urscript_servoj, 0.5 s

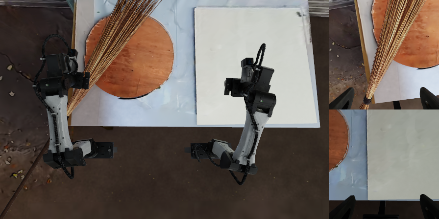R joints -13 77 98 -84 -7 -10, 274 -339 308, 47 2 -88, 0 -100 -3, 94. L joints 7 80 87 -72 6 15, 309 324 247, 42 -5 -91, -15 -99 -2, 94. Camera 8 18 1278, 16 -6 -99, 0 -100 6
servoj([-0.2204, 1.3423, 1.7172, -1.4703, -0.1228, -0.1800]) # right
rq_move(0) # right
servoj([0.1292, 1.3996, 1.5139, -1.2645, 0.1019, 0.2677]) # left
rq_move(0) # left

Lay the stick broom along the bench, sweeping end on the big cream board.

servoj([0.0504, 1.5439, 1.3886, -1.0272, 0.0784, 0.4324]) # left
